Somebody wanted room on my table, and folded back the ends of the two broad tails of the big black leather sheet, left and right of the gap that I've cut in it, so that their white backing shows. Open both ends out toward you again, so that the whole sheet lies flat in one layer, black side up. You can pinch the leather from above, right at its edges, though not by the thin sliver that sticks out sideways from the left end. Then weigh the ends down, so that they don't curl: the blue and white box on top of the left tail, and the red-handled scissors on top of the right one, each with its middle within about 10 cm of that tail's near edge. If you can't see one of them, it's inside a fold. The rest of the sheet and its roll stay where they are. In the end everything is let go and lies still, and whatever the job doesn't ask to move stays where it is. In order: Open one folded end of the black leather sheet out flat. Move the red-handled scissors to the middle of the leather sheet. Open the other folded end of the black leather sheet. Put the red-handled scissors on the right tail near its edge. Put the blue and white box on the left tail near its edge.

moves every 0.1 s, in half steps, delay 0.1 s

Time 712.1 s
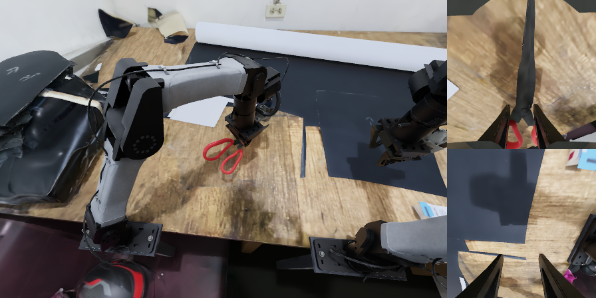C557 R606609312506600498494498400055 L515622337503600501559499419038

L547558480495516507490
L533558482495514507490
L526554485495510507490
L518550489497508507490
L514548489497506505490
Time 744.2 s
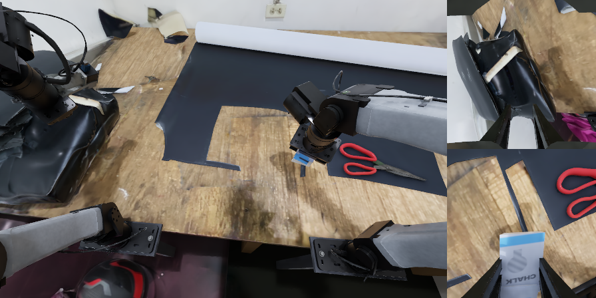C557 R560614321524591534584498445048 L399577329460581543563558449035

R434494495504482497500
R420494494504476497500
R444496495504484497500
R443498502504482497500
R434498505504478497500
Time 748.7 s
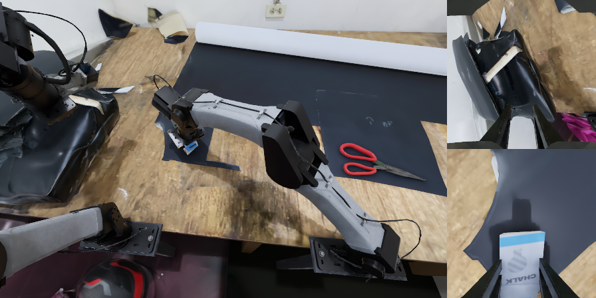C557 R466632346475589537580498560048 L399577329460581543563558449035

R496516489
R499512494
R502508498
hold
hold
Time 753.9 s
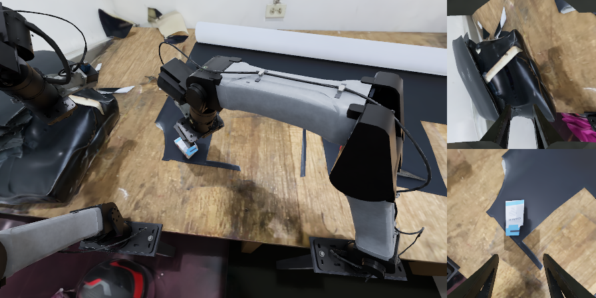C557 R482606333475590535579498561069 L399577329460581543563558449035

done
